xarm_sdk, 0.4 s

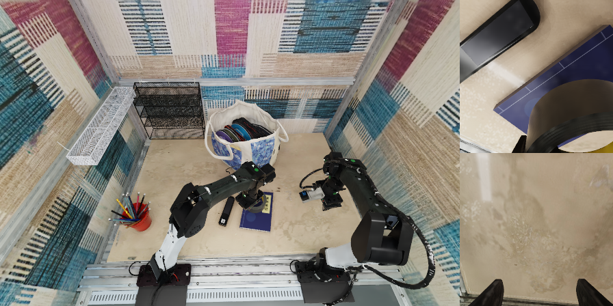R 237 -338 123, -1 -1 -100, 99 13 -1, 67. L 238 -30 93, -1 0 -100, 63 -78 0, 17. Camera -134 53 879, 65 -1 -76, -2 -100 0
right.set_servo_cartesian([236.6, -337.7, 123.2, -179.6, 0.5, 97.3])
right.set_gripper_position(589)
left.set_servo_cartesian([237.6, -29.9, 93.2, -179.7, 0.2, 38.8])
left.set_gripper_position(149)

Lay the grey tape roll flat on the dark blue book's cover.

right.set_servo_cartesian([236.6, -337.7, 123.2, -179.7, 0.5, 97.2])
right.set_gripper_position(597)
left.set_servo_cartesian([228.8, -40.5, 88.3, -179.2, 0.2, 36.5])
left.set_gripper_position(17)
